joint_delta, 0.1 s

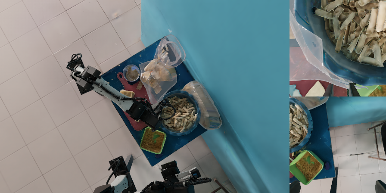R joints -12 78 99 -84 -7 -11, 277 -349 320, 47 2 -88, 1 -100 -1, 94. L joints -57 120 104 -56 -17 -63, 299 -66 125, 40 -10 -91, 12 -98 16, 20. Camera 223 -100 1366, 5 11 -99, 91 -41 0

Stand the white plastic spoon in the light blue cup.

L464450445500462311501
